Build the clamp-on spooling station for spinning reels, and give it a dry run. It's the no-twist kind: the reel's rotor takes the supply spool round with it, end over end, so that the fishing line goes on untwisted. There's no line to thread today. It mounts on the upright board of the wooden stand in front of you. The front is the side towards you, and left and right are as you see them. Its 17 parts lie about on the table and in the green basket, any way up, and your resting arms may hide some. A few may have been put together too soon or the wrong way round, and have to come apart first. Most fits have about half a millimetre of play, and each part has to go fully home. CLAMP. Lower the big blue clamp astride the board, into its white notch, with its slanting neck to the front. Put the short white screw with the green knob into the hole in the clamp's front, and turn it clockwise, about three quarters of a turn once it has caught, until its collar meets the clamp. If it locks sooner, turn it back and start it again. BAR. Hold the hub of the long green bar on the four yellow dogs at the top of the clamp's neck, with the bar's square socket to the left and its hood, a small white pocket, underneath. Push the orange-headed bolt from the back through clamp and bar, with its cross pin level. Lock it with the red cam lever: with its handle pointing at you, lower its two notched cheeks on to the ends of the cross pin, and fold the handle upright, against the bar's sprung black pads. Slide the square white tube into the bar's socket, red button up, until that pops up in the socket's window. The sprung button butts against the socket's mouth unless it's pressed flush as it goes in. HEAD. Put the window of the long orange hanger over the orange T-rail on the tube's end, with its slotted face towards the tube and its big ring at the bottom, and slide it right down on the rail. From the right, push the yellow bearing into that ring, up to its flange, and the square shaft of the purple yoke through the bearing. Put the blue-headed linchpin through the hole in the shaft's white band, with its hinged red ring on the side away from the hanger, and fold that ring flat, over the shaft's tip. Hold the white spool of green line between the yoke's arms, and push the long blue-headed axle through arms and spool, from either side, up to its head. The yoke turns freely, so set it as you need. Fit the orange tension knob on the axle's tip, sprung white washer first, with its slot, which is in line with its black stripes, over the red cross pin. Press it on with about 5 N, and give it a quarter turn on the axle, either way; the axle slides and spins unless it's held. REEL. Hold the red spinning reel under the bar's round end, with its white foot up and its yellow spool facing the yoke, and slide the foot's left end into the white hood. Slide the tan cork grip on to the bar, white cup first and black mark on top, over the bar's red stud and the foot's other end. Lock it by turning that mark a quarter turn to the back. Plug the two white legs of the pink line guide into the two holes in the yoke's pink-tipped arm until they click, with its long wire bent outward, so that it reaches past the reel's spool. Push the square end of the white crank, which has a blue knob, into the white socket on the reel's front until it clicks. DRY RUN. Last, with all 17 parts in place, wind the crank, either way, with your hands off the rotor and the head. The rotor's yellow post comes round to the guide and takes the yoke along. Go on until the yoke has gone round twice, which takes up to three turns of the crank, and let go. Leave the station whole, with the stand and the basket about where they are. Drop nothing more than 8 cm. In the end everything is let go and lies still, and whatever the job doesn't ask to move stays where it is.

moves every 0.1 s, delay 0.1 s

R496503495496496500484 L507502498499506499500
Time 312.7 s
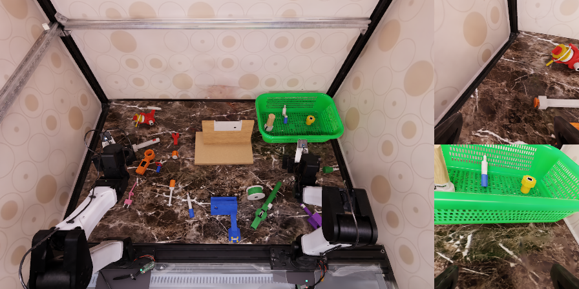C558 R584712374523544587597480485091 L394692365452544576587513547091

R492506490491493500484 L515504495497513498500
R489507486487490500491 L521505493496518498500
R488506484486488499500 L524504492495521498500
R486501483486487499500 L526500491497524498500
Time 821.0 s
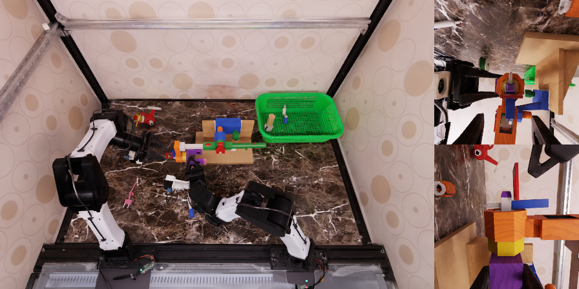C558 R471697358473505596503400506028 L445689360583556498497507600046

L502489504501499494500
L502489504501499494500
L503489503501499494500
L504491502500500495500
L503493501500500496500
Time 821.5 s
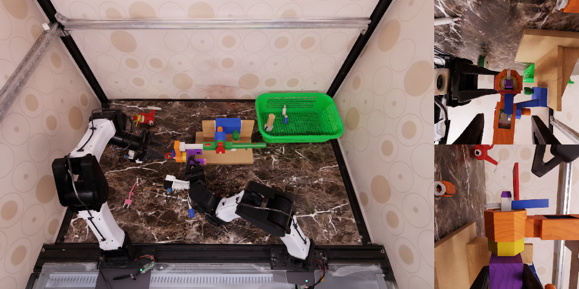C558 R471697358473505596503400506028 L445688361584554499497507600046

L502496501
hold
hold
hold
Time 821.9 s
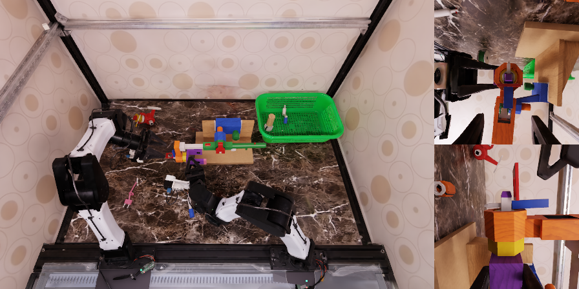C558 R471697358473505596503400506028 L446686361586551499497507600046

hold
hold
L502504501500498496460
L503506502500497493460
L505509502500496490475
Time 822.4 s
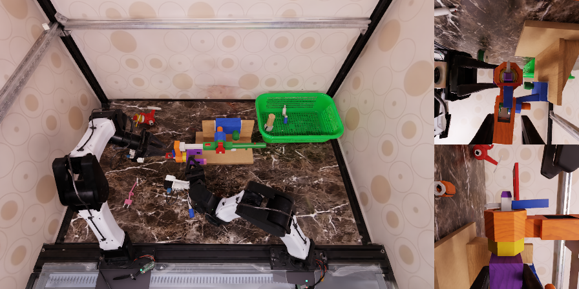C558 R471697358473505596503400506028 L446686361587550500497507600014

L504507502501496491500
L504507502501497492500
L504506501500497493500
L503506500500498494500
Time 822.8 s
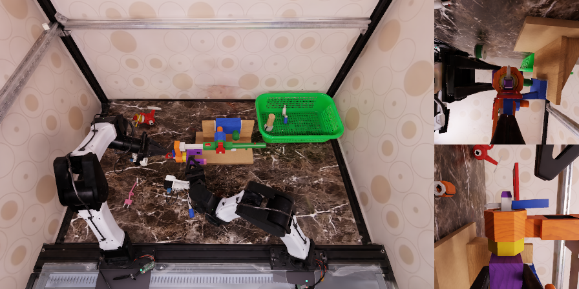C558 R471697358473505596503400506028 L447689361591542502495507600000

L502505500499498496500
L501503501
L501503501
L501503500
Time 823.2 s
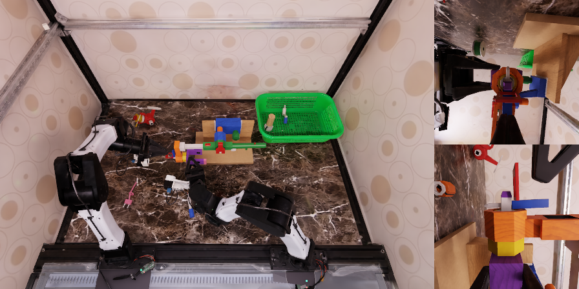C558 R471697358473505596503400506028 L448689361592539503494507600000

L501503499
L500503499
hold
hold
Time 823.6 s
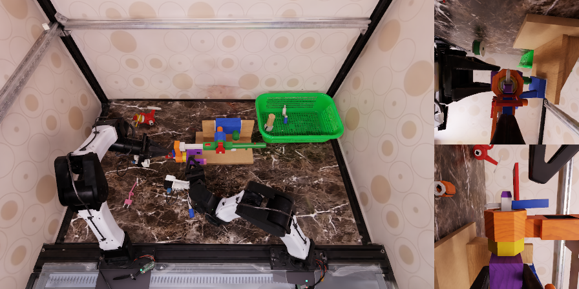C558 R471697358473505596503400506028 L448690361592539503493508599000

hold
hold
L500503500
L500506501501500500500
L500508501
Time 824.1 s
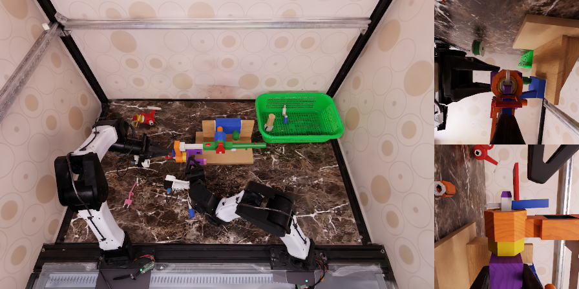C558 R471697358473505596503400506028 L448690361592538503493508599000

L499508502
L499508502
L498509502502500500500
L498509501
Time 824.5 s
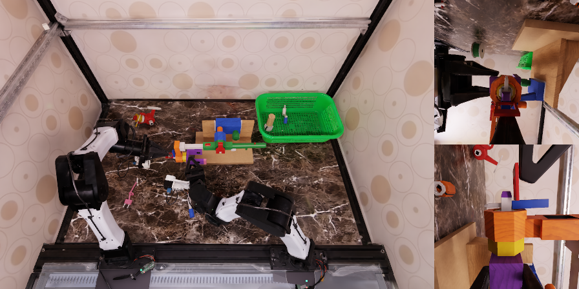C558 R471697358473505596503400506028 L448693361592538504493508599000

L499509502
L500509503
L500509502
L502508501
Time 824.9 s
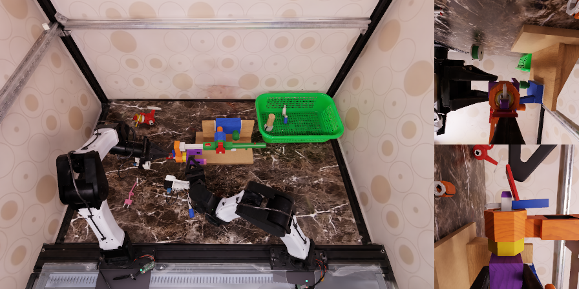C558 R471697358473505596503400506028 L447695361592538504492508599000

L505508500
L507507500
L507505500
L507504500501502501500
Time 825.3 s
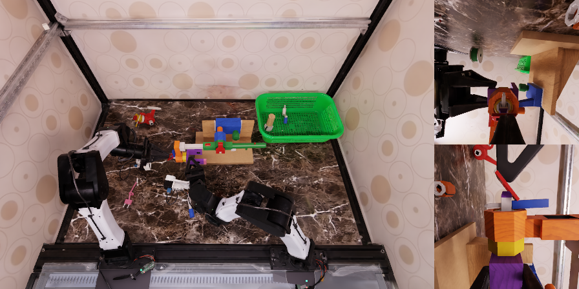C558 R471697358473505596503400506028 L448698361592538505491507599000

L508504500
L508505499
L508508499
L508509500
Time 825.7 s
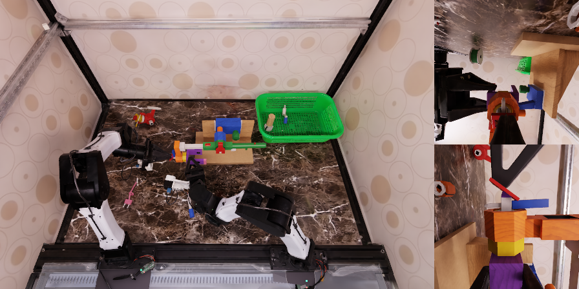C558 R471697358473505596503400506028 L449699361592538505492507599000

L507507501
L508506500
L509505498500501500500
L509504497
